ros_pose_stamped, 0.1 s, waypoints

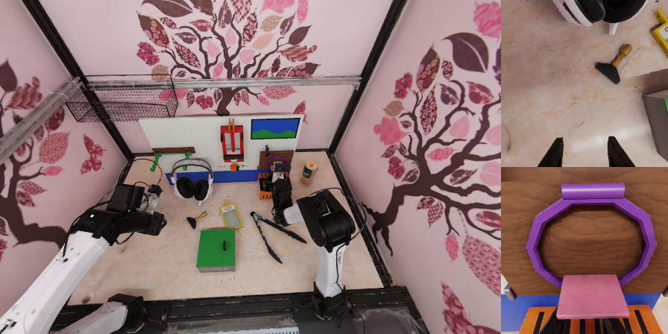R 503 -199 117, 99 0 -13, 0 -100 -2, 31. L 259 244 172, 45 -12 -88, -26 -97 0, 38. Camera -73 -51 817, 66 -4 -75, -5 -100 1
right_pose: {position: {x: 0.5027, y: -0.1986, z: 0.1173}, orientation: {x: -0.751, y: 0.005, z: -0.660, w: 0.007}}
right_gripper: {position: 0.0311}
left_pose: {position: {x: 0.2587, y: 0.2440, z: 0.1720}, orientation: {x: 0.962, y: -0.128, z: 0.240, w: 0.032}}
left_gripper: {position: 0.0377}

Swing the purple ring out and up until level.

right_pose: {position: {x: 0.5086, y: -0.2003, z: 0.1186}, orientation: {x: -0.745, y: -0.001, z: -0.667, w: 0.001}}
right_gripper: {position: 0.0232}
left_pose: {position: {x: 0.2586, y: 0.2445, z: 0.1722}, orientation: {x: 0.962, y: -0.126, z: 0.240, w: 0.031}}
left_gripper: {position: 0.0388}
